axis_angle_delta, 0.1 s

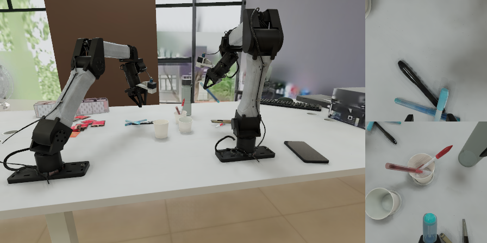R 326 -261 200, 46 46 -76, 73 -68 3, 7. L 390 42 115, -5 -26 -96, -75 65 -14, 31. Camera -580 22 329, 94 -18 -31, -18 -98 0

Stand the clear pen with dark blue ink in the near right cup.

right position: 0.0 0.0 0.0; rotation: -0.39 0.55 0.74 0.1; gripper: 0.0
left position: 0.0 1.7 1.1; rotation: 0.61 -0.62 -0.49 14.2; gripper: 3.0
